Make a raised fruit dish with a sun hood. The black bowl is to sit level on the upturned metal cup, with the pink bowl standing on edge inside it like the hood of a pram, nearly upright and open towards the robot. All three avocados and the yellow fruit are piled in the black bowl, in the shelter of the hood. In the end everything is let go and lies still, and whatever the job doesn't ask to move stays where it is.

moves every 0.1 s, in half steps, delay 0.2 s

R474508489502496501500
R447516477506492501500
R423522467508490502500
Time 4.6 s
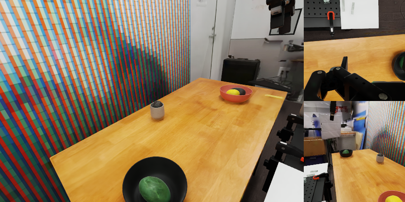C526 R576511346500596470426480436088e678435306

R431518472506492501500
R425518471504494500500
R418520471504494500500
R406524468504492500500
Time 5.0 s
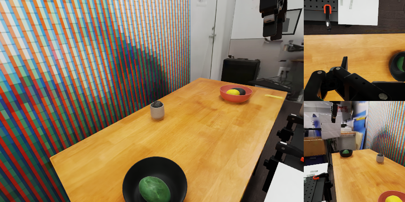C526 R568515342501597475430483430088e674434308

R423518474503494499500
R423524474504494500500
R420530477504494500500
R414536474507494499500
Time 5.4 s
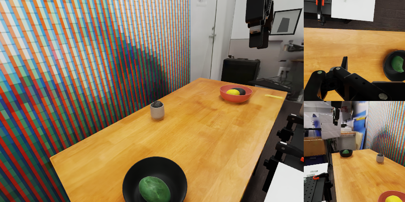C526 R557520337501597477434484427088e667432311

R431528481507496499500
R430532480507496499500
R425536480507494499500
R415544477509492500500
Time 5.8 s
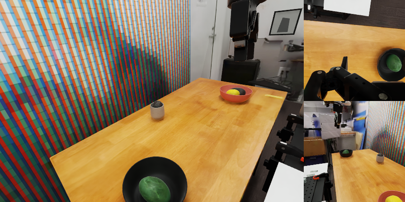C526 R548525333501598480437485424088e660431315

R431534481507494499500
R430540480505496498500
R425544480507496499500
R418550476507494499500
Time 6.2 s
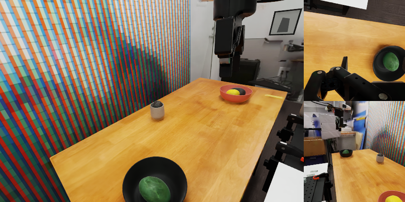C526 R540532329501599484441488420088e652432319

R432538479504496500500
R430542478504496500500
R425546480506496501500
R418554476506494501500
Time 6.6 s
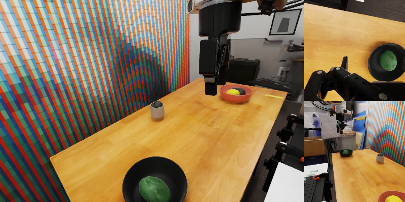C526 R532539326502599487444490418088e643433324

R432544479504496500500
R431548476504496500500
R428552479506496501500
R421558475506494501500
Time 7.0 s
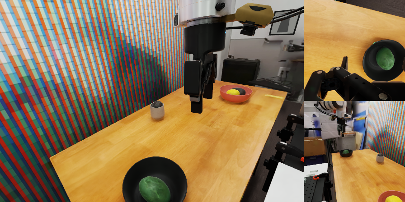C526 R524546323502599490447492415088e633436328

R433546477
R431550476504496502500
R428554479505496503500
R422562478506496501500
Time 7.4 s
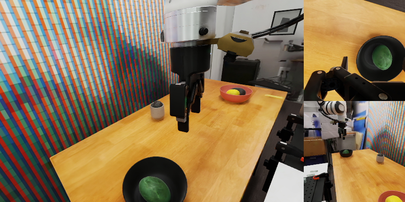C526 R516554319502600492451494413088e624440332

R435548482
R431554481504498500500
R428558483505496503500
R424562481507496504500
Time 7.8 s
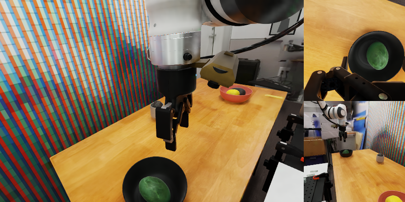C526 R509562316502600495454496411088e615446334

R436554485505498503500
R440550485505498503500
R445542490
R447534493505500503500
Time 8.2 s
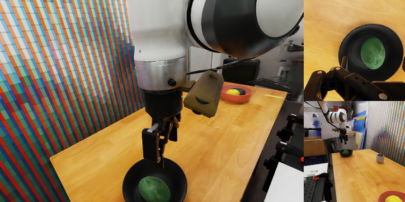C526 R502571313501600497457498410088e607452335

R452530493
R457524496505500503500
R462520496
R465518498
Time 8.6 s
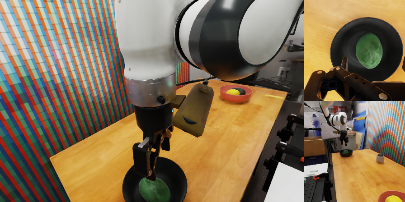C526 R498576311501600498458498409088e602457335

R467516499505500503500
R469516500
R470516498
R473512500
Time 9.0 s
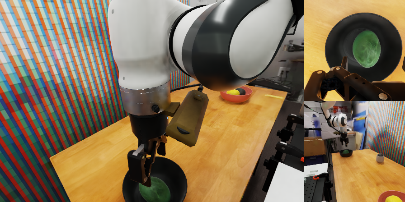C526 R495578310501600498459499409088e600459334

R477508502
R480504503
R482500504
R485500503
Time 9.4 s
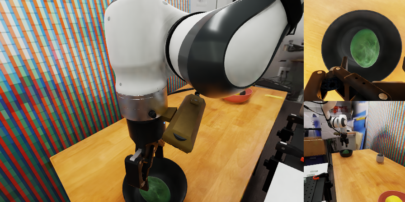C526 R494580310500600499460499409088e598461334

R490500502
hold
hold
hold
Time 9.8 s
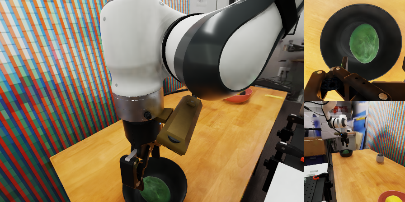C526 R492580310499600500459500409088e598462333

R504498500
R504498500
R504498500
R504498500
hold
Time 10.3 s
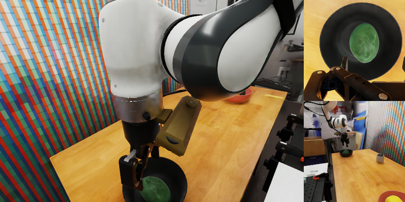C526 R492580310499600500459500409088e597462333

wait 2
R506528505501494498500
R509552509501488498500
R512570511500486500500
R510576507497486501500
